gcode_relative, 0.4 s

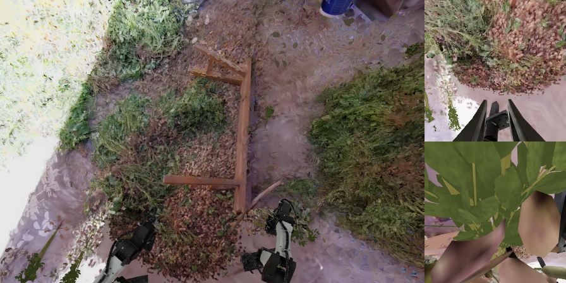R 157 -434 181, 5 13 -99, -91 41 1, 31. L 210 191 331, 30 -8 -95, -51 -86 -9, 33. Camera 70 -101 1520, 44 -8 -89, -18 -98 0

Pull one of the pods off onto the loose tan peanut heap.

T1 G91 G1 X6.8 Y55.8 Z-11.1 A3.9 B-1.6 C9.5 S0.0
T2 G91 G1 X-15.4 Y-50.3 Z-25.4 A2.1 B1.4 C-6.3 S31.8
